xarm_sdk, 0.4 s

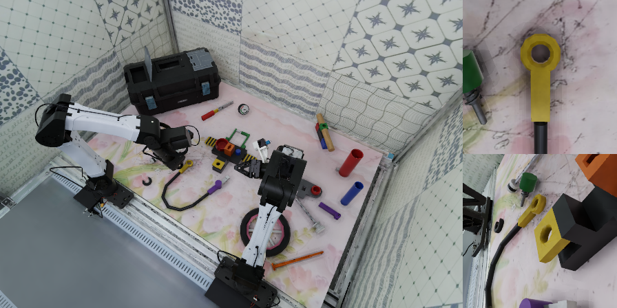R 320 -89 73, -29 92 -28, 52 -9 -85, 57. L 203 126 84, 23 -1 -97, -12 -99 -2, 38. Camera -131 -339 964, 46 30 -84, 54 -84 0
right.set_servo_cartesian([320.5, -88.6, 73.4, -108.1, -27.0, 26.0])
right.set_gripper_position(537)
left.set_servo_cartesian([202.6, 126.0, 84.4, -178.9, -13.0, -7.1])
left.set_gripper_position(354)

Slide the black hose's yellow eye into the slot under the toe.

right.set_servo_cartesian([320.4, -88.8, 73.3, -108.2, -26.9, 26.0])
right.set_gripper_position(541)
left.set_servo_cartesian([203.7, 125.6, 90.6, -179.1, -15.2, -7.1])
left.set_gripper_position(362)
